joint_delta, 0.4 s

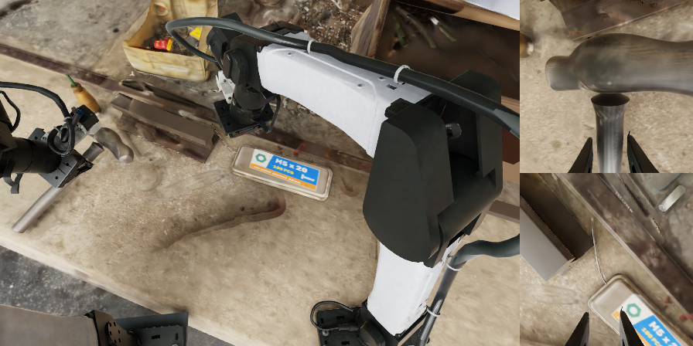R joints 29 115 96 -56 -2 8, 389 1 95, 21 16 -96, 36 -93 -8, 25. L joints 25 99 61 -33 18 66, 359 335 56, 43 -13 -89, -65 -74 -20, 29. Camera 48 4 562, 45 -8 -89, -9 -100 4

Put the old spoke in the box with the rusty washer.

R516533486546507355501 L496474429582443548471
